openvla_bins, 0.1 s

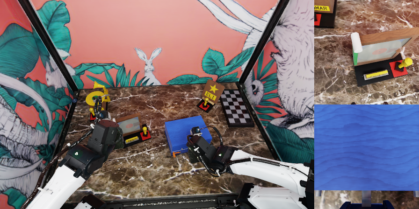R 175 213 785, -12 5 99, 98 -17 12, 28. L -177 123 682, -1 -15 99, 98 -18 -2, 27. Camera 827, -1 -63 -78

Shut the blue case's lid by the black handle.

128 129 129 127 129 127 62 137 134 129 128 129 130 68
